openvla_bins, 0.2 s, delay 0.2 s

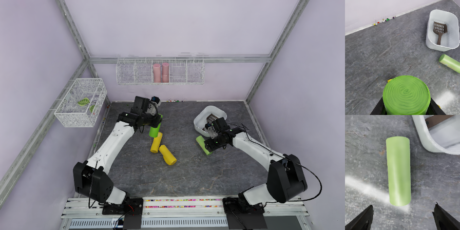R 233 174 885, -16 35 92, 89 -35 29, 75. L -85 19 815, 39 1 92, 87 32 -37, 44. Camera 896, 0 -63 -78

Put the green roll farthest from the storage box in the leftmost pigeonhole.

128 128 128 128 128 128 210 113 111 128 140 127 118 0
